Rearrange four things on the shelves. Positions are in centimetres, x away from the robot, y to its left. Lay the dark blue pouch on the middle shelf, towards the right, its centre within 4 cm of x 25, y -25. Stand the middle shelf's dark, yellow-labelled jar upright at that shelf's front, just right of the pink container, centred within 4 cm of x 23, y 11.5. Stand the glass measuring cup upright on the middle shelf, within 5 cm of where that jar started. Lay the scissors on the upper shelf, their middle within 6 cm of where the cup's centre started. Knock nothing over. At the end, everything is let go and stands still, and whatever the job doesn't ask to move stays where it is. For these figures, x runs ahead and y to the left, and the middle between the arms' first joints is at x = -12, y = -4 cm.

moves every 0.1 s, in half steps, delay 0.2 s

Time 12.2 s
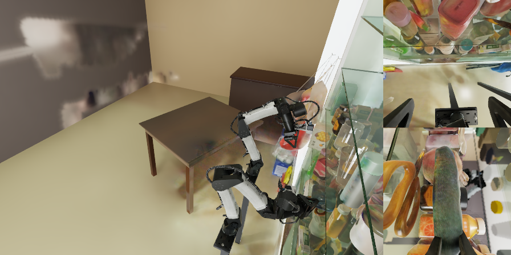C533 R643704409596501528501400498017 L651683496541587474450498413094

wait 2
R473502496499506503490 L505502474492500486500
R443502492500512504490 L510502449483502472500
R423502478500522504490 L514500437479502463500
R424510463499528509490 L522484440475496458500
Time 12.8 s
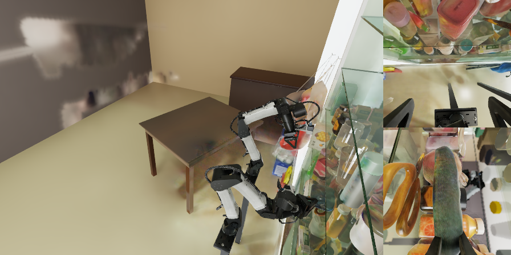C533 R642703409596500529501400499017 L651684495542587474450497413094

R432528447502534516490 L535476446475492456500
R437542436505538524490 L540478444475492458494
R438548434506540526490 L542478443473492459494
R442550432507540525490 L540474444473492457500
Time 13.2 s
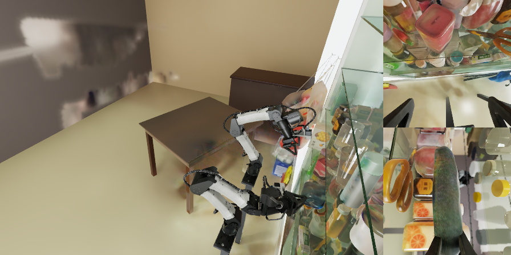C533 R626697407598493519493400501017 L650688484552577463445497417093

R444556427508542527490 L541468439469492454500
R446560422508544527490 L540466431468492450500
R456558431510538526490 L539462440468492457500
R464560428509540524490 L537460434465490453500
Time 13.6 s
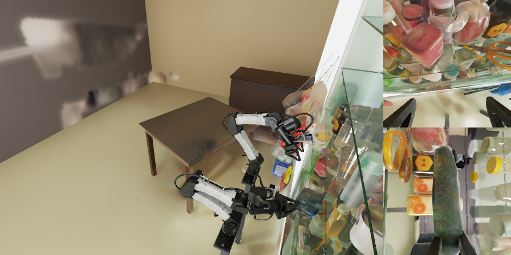C533 R615695398600493500493400502017 L652691474561565456442499418089

R467560425510542522490 L536456426462490450500
R474552439507534519490 L528456438466492455500
R488554436506536517490 L526452439462490457494
R499556432506540515490 L524448433458488452494
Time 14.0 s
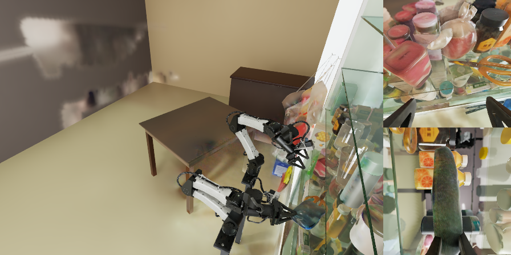C533 R609699387598498481498400500017 L653694462569551449440501420089

R502550437505538513490 L517456438463490459500
R512546437502538510490 L511460434463490459500
R521534438497538503490 L512454431460488458500
R523526444494534500490 L505460434463490461500
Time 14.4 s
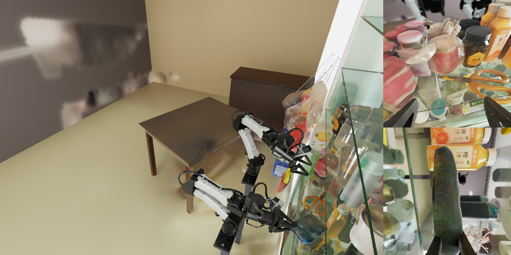C533 R608708380594507466505400495017 L654695452576533444440502420083

R520518452493530498490 L504462432463490461495
R514498458490526491490 L506456433461488459495
R510502466493522492490 L503450435459488460500
R507500474495518493490 L502448456464490467500
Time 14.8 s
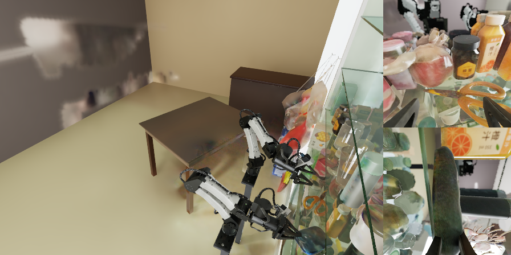C533 R613716374589511456509401493017 L653699439580517442441505420080

R501504480497514497490 L513442472467490474500
R497506486497510499490 L520440479470492477500
R496512489498508501490 L521454477476494483500
R498516490499508503490 L520462475482496486500
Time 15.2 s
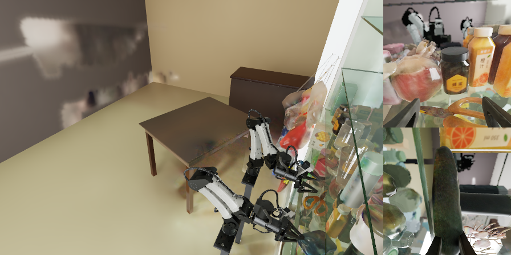C533 R614717372587508451506400495017 L654699430582501443443504418079

R498514490501506502490 L520454479480496486500
R498510490499506503490 L519452482480496486500
R499510492501506502490 L515456483482498488500
R499512492501506502490 L515460483485498489500
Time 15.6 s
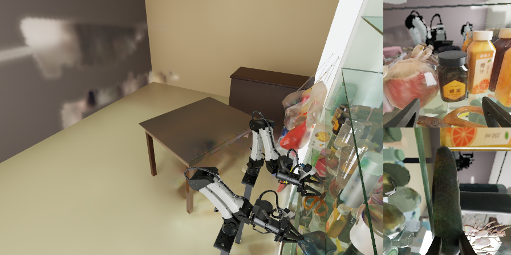C533 R614717372587507451505400496017 L656700426583497444444504417079

R499514492501506502490 L515462483488498490500
R499514492500506504490 L514464482488498490500
R497512493500506504540 L510466488488500492500
R497512493501506504540 L508468493491500493500
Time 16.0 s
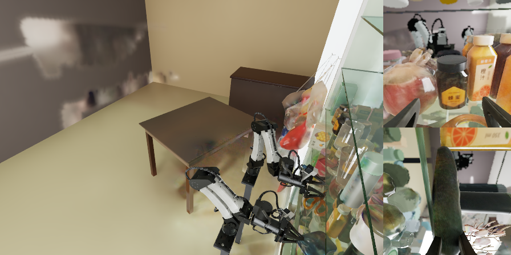C533 R614717372587506450504400496017 L657699424583493445445503416079

R497516493502506506540 L507468495491500493500
R497520493503506507518 L505468496491500493500
R497522493503506507510 L504468494491500493500
R498520494503504507500 L504470494492500495500
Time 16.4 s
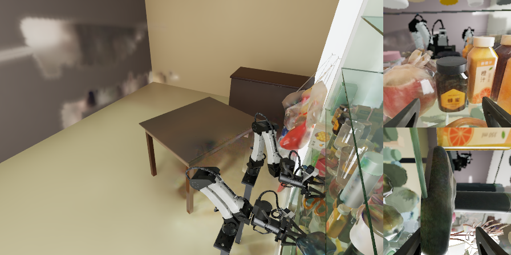C533 R614717371586504450503400497066 L658698423584492446446502416079

R499518496503502507500 L504476494493502494500
R499512498 L501488497
R500510500 L499498496
R500510500 L496500495
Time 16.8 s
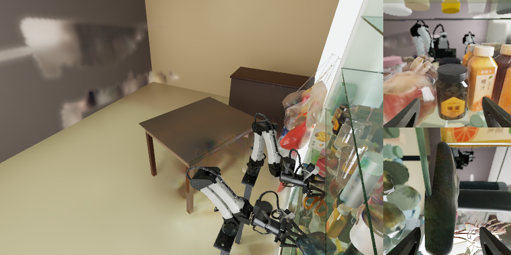C533 R614718371585506448504400496072 L659695423584488447447500415079

R500510500 L496502495
R500508500 L497502497
R500506500
hold
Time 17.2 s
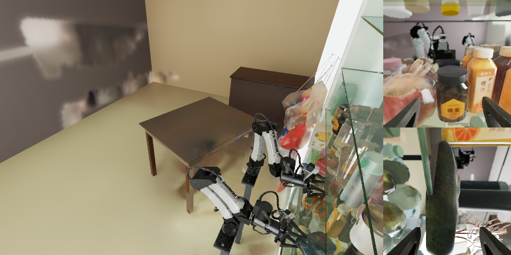C533 R614718370585506448505400496072 L659694423583487446446501416079

hold
hold
hold
R500496500
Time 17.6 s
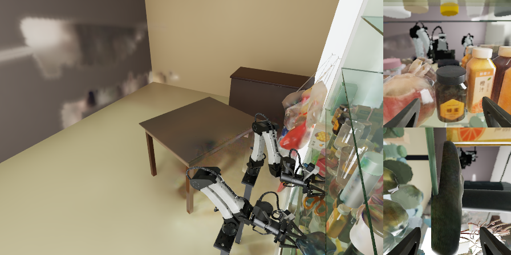C533 R614719371585508448506400495072 L659694423583487446445501416079

R501496502
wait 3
R485498510 L506506483501492502500
R469496520 L512508465501484502500
R450484532 L534506459501484502500
R440486538 L548500469498486501500
R456514525505500513500 L562492483496488500500
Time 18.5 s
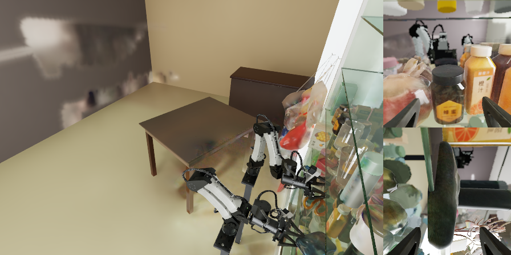C533 R611716372585505448503400497072 L660696418584488447446502416079

R478530510509502518500 L572492485496490500500
R494530500509502518500 L567498480498494501500
R496504500503502507500 L558502473
R497486499 L543504473
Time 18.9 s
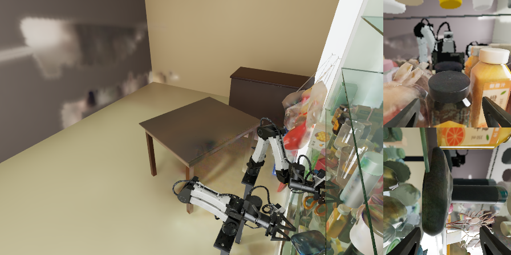C533 R605716376586506449504400496072 L669695414587487452452501412079

R497476499 L536510476
R499476498496502495500 L521514483
R500486500 L515516488
R500494500 L510516492
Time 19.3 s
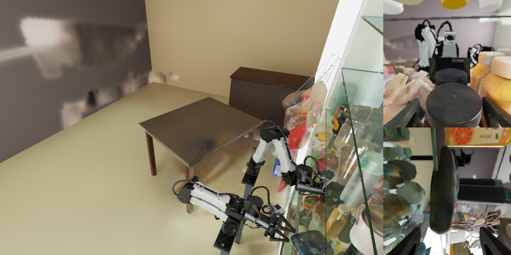C533 R605717376585509449507400495072 L675694411587485453452501412079

R500496500 L510516492
R500496500 L510516494502500506494
R500496500 L509516495502500506494
L507516495501500504488
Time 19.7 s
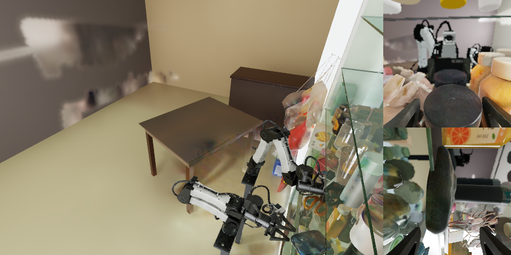C533 R605716376585508448507400495072 L676694411586485452452501413077

L504510499501500502488
L504504499501498502488
L502504499501500502494
L502504499501500502494
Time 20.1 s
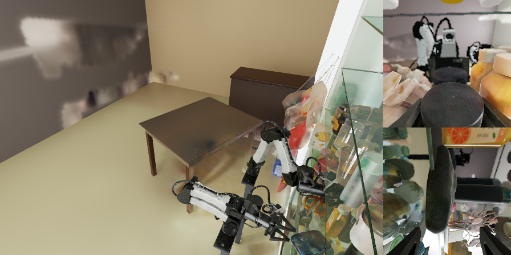C533 R605716376585508448507400496072 L676695410587487452451501413068

L499494503501500502494
L495484504501500502504
L491478505
L491478505
L490472506
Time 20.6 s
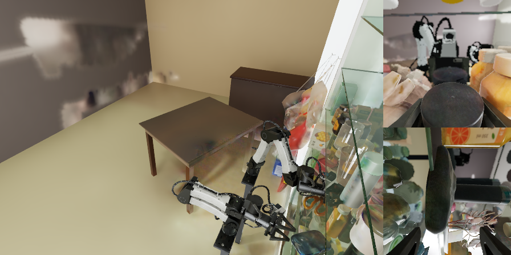C533 R605716376585508448506400496072 L677695410587487452451501413068

L487466509
L485460510
L483456511
L482450514
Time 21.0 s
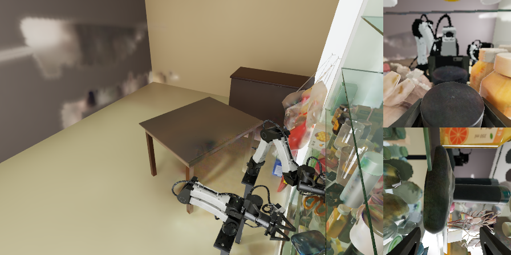C533 R605715376585507448506400496072 L677695410587489452451501413068

L484450515498498494500
L484450515495498493500
L484450515495498493500
L484450515495498491500
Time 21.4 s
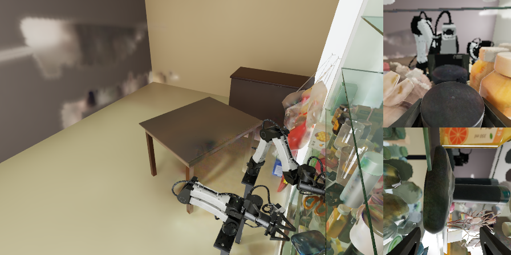C533 R605715376585507448506400496072 L677695410587492451451501413068

L484448515495498491500
L484448515495498491500
L484450515495498491500
L489452515493498492500
L492452514488498492500
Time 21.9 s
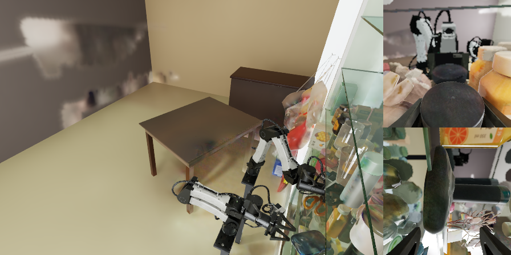C533 R605715376585507448506400496072 L676695410587493451451503413068

L495454515484498491500
L499456513482498492500
L498460511481498495500
L499464509483498494500
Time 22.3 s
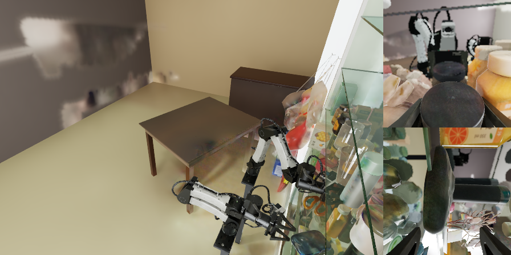C533 R605715376585507448506400496072 L675694410587494450451507413068

L499466509483498494500
L500470506485498495500
L500476504488500496500
L499484503490500497500
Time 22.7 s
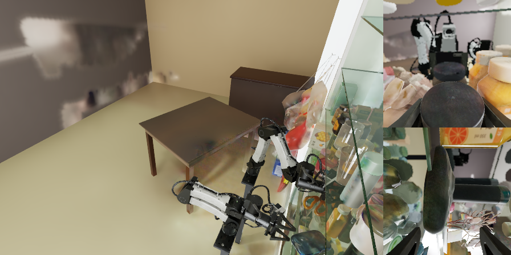C533 R605715376585507448506400496072 L675692411587492451452505413068

L500490500493502498500
L499498498
L499504496
L500508496
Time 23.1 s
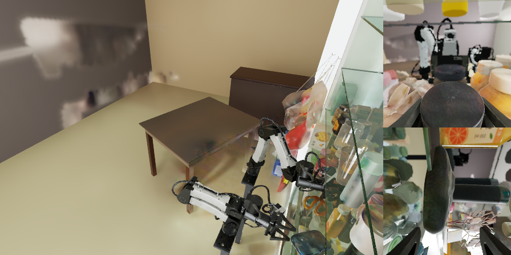C533 R605715376585507448506400496072 L675688412587487453453501412068

L500508496
L500508496
L500508496
L500508496
L500508496
L499506496
L473506502
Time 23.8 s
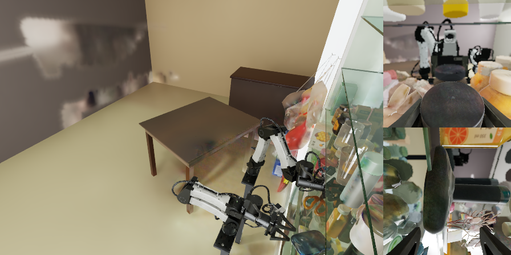C533 R605715376585507448506400496072 L675688412587487453453500412068

L448504509
L424496514
L414476520
L426466524497492497500
L452468553499488496500
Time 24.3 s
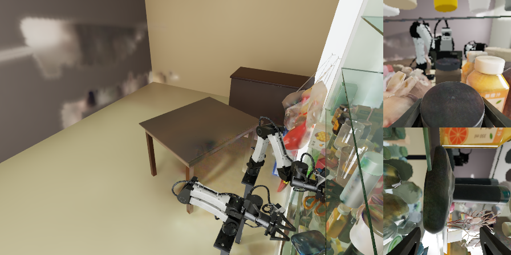C533 R605715376585507448506400496072 L666691412585490449448502414068

L473478581501486497500
L486486591504486499500
L500488594504486499500
L509496589506490500500
